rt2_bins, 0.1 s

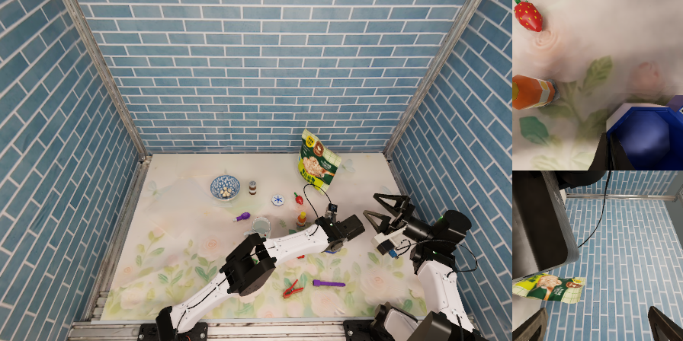R 278 -276 274, 63 78 -1, -2 3 100, 91. L 298 -183 40, 50 -12 -86, -27 -96 -3, 4. Camera -112 71 916, 63 -2 -77, -2 -100 1

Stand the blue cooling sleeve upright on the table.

0 128 128 128 128 128 128 0 128 129 128 129 129 129 182
